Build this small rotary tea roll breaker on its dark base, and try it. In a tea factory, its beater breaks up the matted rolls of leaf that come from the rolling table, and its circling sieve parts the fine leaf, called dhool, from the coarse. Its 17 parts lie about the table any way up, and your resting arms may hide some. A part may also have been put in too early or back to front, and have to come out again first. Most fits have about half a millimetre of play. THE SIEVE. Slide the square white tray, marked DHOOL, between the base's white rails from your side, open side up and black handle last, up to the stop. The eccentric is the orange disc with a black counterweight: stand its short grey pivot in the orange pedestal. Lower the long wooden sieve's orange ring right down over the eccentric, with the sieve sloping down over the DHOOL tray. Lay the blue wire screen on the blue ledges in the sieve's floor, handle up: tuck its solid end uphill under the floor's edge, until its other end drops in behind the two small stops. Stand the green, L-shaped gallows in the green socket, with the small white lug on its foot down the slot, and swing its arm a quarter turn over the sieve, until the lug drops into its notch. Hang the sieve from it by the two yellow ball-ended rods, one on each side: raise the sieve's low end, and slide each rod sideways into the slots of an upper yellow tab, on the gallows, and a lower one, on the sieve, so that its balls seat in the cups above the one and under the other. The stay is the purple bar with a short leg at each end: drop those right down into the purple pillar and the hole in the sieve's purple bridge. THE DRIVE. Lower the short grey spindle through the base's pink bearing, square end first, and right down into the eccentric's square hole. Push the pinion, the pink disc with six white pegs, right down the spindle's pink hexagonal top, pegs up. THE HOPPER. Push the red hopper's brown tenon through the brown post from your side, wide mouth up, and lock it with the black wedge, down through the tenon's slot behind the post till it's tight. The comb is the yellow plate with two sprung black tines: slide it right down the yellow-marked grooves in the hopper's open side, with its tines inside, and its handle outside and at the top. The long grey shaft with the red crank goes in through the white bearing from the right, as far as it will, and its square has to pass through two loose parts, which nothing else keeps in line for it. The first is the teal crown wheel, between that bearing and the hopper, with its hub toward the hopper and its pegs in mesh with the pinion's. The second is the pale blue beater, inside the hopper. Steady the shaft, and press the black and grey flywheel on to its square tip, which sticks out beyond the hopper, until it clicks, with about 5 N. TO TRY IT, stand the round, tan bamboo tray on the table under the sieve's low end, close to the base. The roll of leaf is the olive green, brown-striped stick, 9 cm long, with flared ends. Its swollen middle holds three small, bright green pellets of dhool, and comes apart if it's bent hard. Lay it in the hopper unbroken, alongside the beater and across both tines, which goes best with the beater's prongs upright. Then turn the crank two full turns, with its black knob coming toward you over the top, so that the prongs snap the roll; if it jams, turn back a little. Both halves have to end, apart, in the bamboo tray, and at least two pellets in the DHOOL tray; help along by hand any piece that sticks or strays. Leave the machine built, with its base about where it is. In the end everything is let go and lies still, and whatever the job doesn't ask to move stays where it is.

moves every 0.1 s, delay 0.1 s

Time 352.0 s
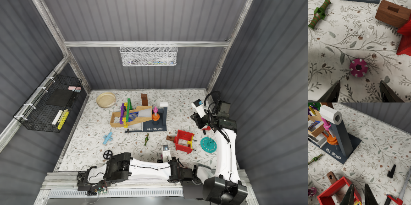C551 R556661349456564562582500558016 L517712302492579561599500513059

L498501500
L498501500
L498501500
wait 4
L499507504
L498513509
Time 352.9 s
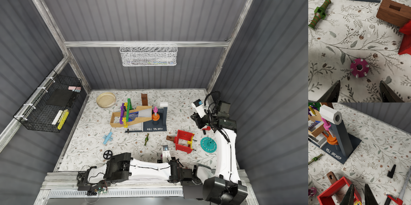C551 R556661349456564562582500558016 L516712302492579561599500513059

L498515511
L501514511499501498500
L503511512
L503509510
L504506509
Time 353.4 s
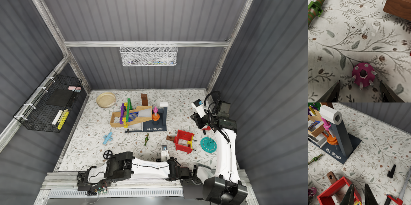C551 R556661349456564562582500558016 L514719304491579561599502512059

L504505508
L503506508
L502506508
L502505507
L501503505
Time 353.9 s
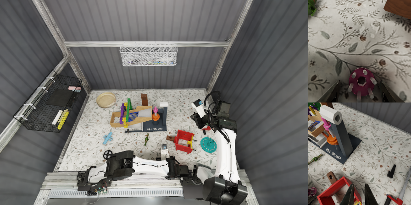C551 R556661349456564562582500558016 L514721306493579560599501511059

L502501504
L501501503
L501501503
L501501503
L500501503
hold
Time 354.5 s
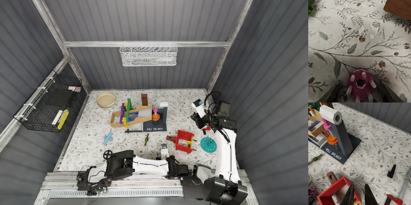C551 R556661349456564562582500558016 L515722307493579561599500511059

hold
hold
L500501499499500500460
L500501499499500500460
L501501499499500500460
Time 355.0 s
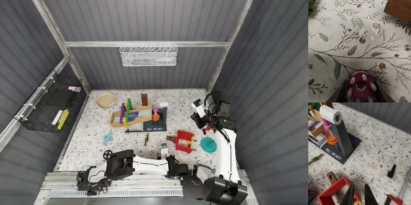C551 R556661349456564562582500558016 L515722308493579561599500511040

L501501499499500500463
L501501499499500500463
L501501498499500500463
hold
hold
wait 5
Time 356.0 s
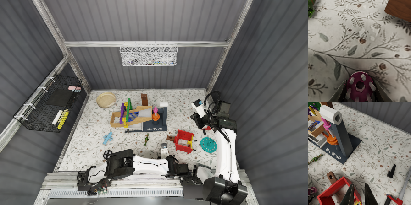C551 R556661349456564562582500558016 L515722308493580560599500512038

hold
hold
R487497501502498502500 L500489500
R474494503504496503500 L500478500
R462491505506495505500 L494470501499502500490
R457492506506495507500 L486464502498503502490
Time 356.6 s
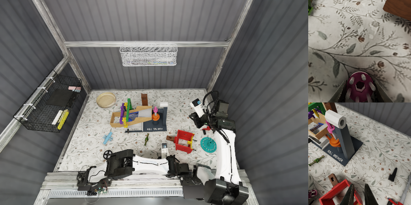C551 R552659349453562563579499561016 L516721307493581558599500512038

R460494508505497508500 L480459503497505502490
R461494510506498508500 L470453509495508502490
R461493511506499508500 L463451514493511501490
R464492511507499507500 L462456515493512501490
R467490512507500507500 L469458519494514499490
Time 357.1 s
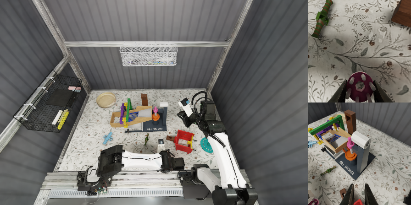C551 R532655350440552561572500570016 L505711309493587549600505504038

R468491512507500507500 L475459521495515498490
R466491512507499507500 L475460524495517498490
R477496511504501505500 L483467518498513497490
R489500510502503503500 L485466520500514497490
R499503508501504502500 L486465523500514496490
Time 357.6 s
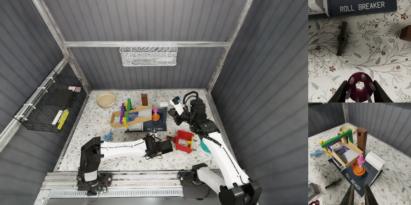C551 R521651353435543562569499573016 L497701317500591540600504491038

R500505506500503501500 L483461528500516496490
R499507504 L486465525501511496490
R499506503 L489464525503513495490
R499506502 L492463525503514496490
R499504502 L492457532503516494490
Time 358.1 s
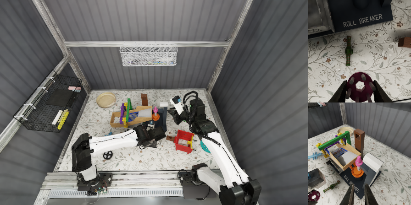C551 R521651354436542564570500571016 L492695325506593535598501479038

R499502501 L494458528505512493490
L495456527506513493490
L497456527506514494490
L499455529506514494490
L498455535507514494490
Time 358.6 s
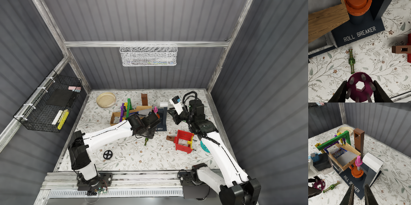C551 R521652354436542564571500571016 L491685336516593533594496466038

L499460535507515495490
L500470528506514497490
L503473530507514497490
L505472531507515497490
L506472529508514497490
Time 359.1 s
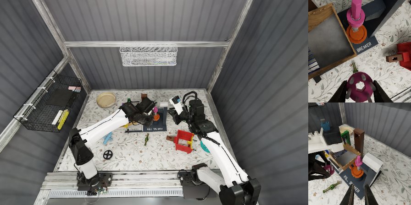C551 R521652354436542564571500571016 L492674350527591532587491452038

L508469532510514496490
L509470532511515497490
L510472529510514497490
L510474529511513497490
L510476525511513497490
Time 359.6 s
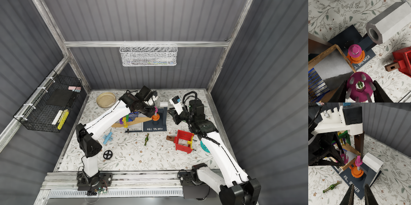C551 R521652354436542564571500571016 L496667362536587534579491440038

L512476524512513497490
L512476523512512497490
L507480517510509497490
L506485515510508497490
L506488513509507497490
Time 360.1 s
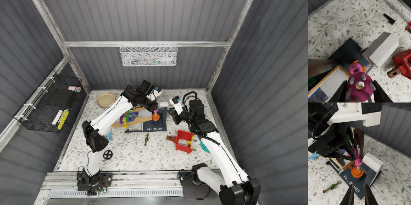C551 R521652354436542564571500571016 L500664370543583535570494429038

L507488514510506497490
L506492513509504497490
L505492511508502497490
L503494509507501497490
L501495508507500497490
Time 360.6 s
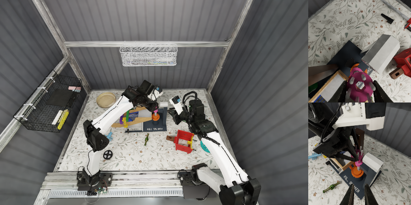C551 R521652354436542564571500571016 L502666371545582535566496425038

L501495508507500497490
L500490507507500496490
L498488504506499497490
L496487502505499498490
L496488502505499499490
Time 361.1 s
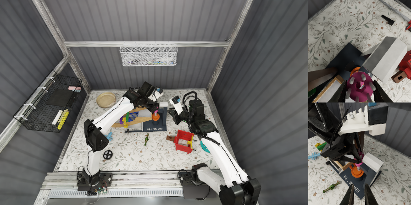C551 R521652354436542564571500571016 L503668373546581536566496425038

L495488501504499499490
L495487501504499499490
L495488501504499499490
L496488501504499499490
L497488502504500499490
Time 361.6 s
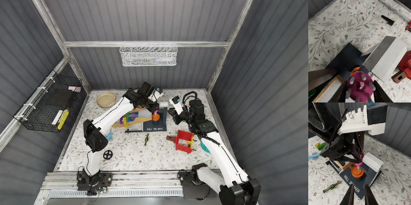C551 R521652354436542564571500571016 L503668372546581536566496425038

L498489503503500499490
L500490503503500499490
L501491502
L502491501
L502492501
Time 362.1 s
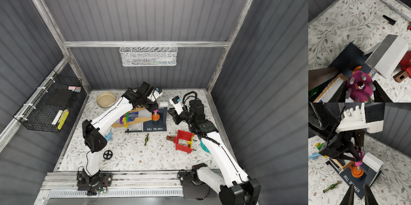C551 R521652354436542564571500571016 L502667373546580538566498425038

L502493500
L502496500
L502499500
hold
L501502500
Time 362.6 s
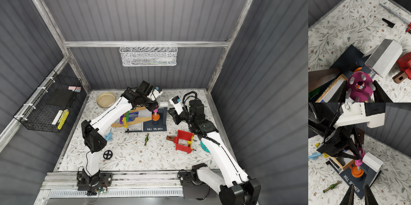C551 R521652354436542564571500571016 L502665373547579539566498425038

L500502500
L500502500
L500502500
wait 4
L500505500500501499490
L500507499500502499490
L500509499
L500507499
L501503499
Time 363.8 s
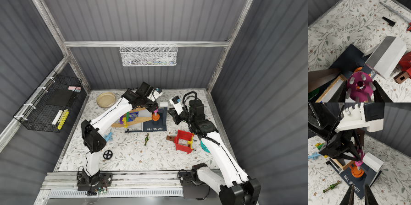C551 R521652354436542564571500571016 L502668373547579539565499424038

hold
hold
hold
L499501498
L499501498
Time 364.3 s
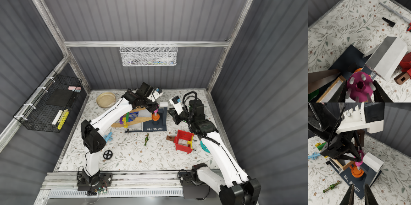C551 R521652354436542564571500571016 L502668373548579539565499424038

hold
hold
L500502500
L500504500
L500505500
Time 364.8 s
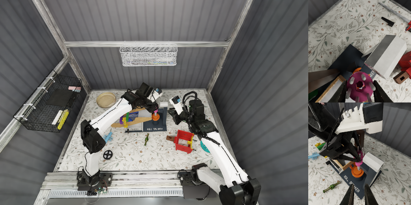C551 R521652354436542564571500571016 L502668373548579539564498424038

L500505501
L500504501
L500505500
L500504500
hold
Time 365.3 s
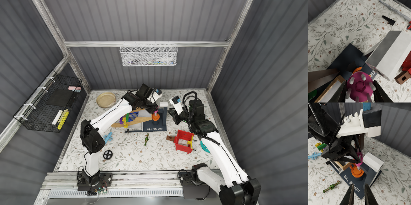C551 R521652354436542564571500571016 L502671373548579538564498424038

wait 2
L500504500499500501490
L500507499
L499510499
L500513500
L500512500
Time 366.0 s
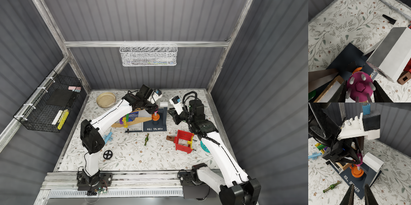C551 R521652354436542564571500571016 L502673373548579538565498424038

L500511500
L500508500
L500507500
L500507500
L500506500
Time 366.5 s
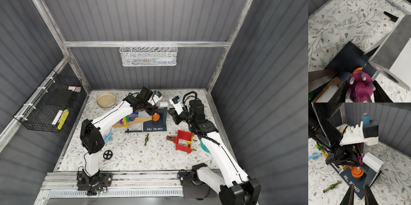C551 R521652354436542564571500571016 L502676373548579538564498424038

L500505500
L500505500
L499505499
L499505499
L499505499
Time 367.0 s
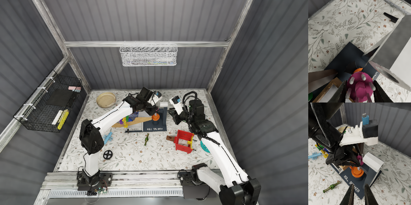C551 R521652354436542564571500571016 L502676373548578539564498424038

L499505499
L499505499
L499505499
L499505499
L499505499
L499505499
L499505499
L499505499
L500504499499500501514
L500503500499500500509
L500503500499500500508
hold
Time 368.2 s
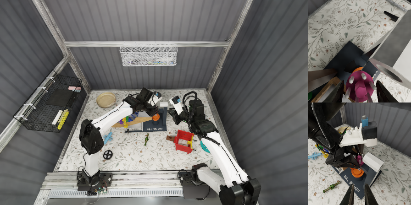C551 R521652354436542564571500571016 L502678372547580538564498424047

L502496502
L502496502
L502495502
L502496503
L502496503
L502496503
L502496502
L502496502
L502496502
L502497502
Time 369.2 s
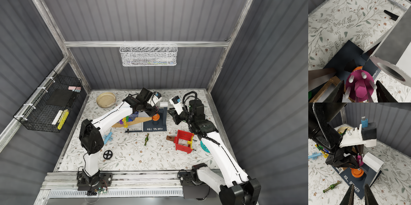C551 R521652354436542564571500571016 L502677373548579538564497423047

L501498501
L501501501
hold
hold
hold
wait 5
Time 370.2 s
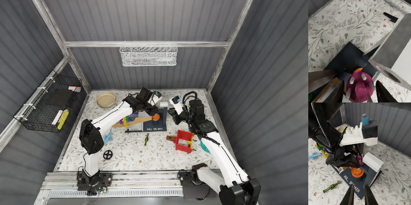C551 R521652354436542564571500571016 L502677373549579538564497423047

hold
hold
hold
R507508495497497495515 L494492495
R514516490494495489515 L489484491
R521524485491493484509 L483474486
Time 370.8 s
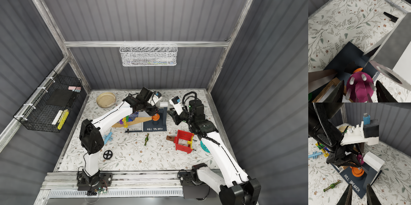C551 R522654352436546562569500572030 L502677373548579538564497423047

R525526483489492480500 L476463481
R525529480488490478500 L475456477
R526532477487488477500 L477454474503502498500
R528534474486488477500 L486464471504505496500
R529535474486488476500 L493477468504507495500
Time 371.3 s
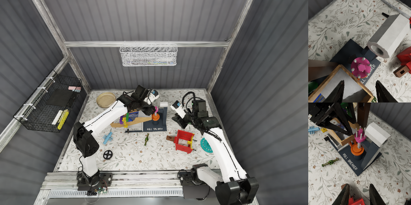C551 R531664347444568548561494579030 L496666368550578539564497424047

R530534473486489476500 L499491464503509495500
R532534474486489475500 L504494464504510493500
R534533474486489475500 L511492460506512491500
R534532475486489474500 L514489458508513489500
R534531476486490475500 L516488456510513487500
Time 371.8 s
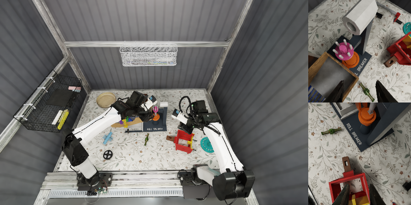C551 R540677338460587528548493588030 L496669354557575533557494418047

R534529476486490475500 L517490456510513486500
R527522481489493481500 L514490468509510488500
R527522480489493481500 L515492470508510488500
R527524478488493481500 L517495469509510487500
R524523479488494483500 L514497470507509489500
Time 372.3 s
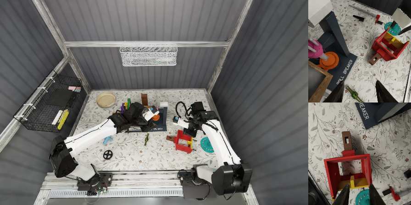C551 R548683334477596518538492592030 L500672342568567530546493411047

R525525478486494482500 L515499468508510488500
R526526477486493481500 L517499470509511485500
R523523478487493483500 L514500473508509487500
R517516482490495488500 L516501474508511486500
R512507487493497492500 L517498479509511484500
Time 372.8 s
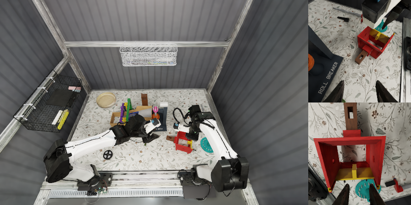C551 R556692329495600506530496595030 L505680329578559523533494406047

R508504489494498495500 L514497483508509486500
R506504489494499496500 L513498485508510486500
R505504489494499497500 L514497489508510487500
R505504489494499497500 L512503490508510488500
R504504490494499497500 L509505491506509491500
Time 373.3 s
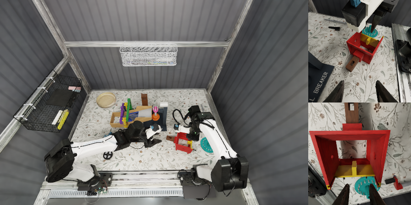C551 R557692328498600505529496596030 L509684325587546518523495403047

R503503492496499498500 L507503493506508492500
R502501495 L506499496506508492500
R501500498 L505501497506507493500
L503504497505507494500
L502506498505506494500
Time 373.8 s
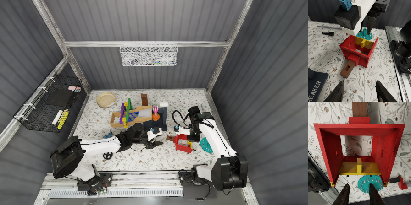C551 R558693326500600500528500596030 L512687323591540512515497401047

L501505498505506494500
L501502497504505495500
L500499497504504496500
L499497497503503497500
L498498497503502498500
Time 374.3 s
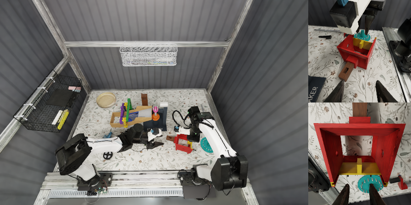C551 R558693326500600500528500596030 L513689324593535509511498401047

L497501497
L497502497
L497502498
hold
L499498500
